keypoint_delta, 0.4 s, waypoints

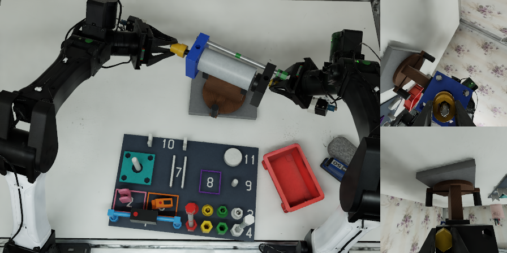R 217 867 425, -65 71 29, -42 -1 -91, 17. L -40 836 511, 92 35 16, 23 -84 49, 25. Camera 990, 1 94 34, 100 -1 0

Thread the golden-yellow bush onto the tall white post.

R500500500493500485507500515 L488505507496520486507479510
